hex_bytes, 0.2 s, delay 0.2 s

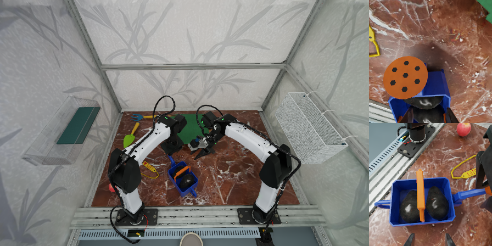R 44 669 359, -66 65 -37, -52 -4 85, 30. L -62 723 404, 2 100 0, 83 -2 56, 33. Camera 882, 0 76 65, 100 1 0

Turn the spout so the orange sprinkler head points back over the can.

80D80685981480B7F2AF48018037F7800800800A28
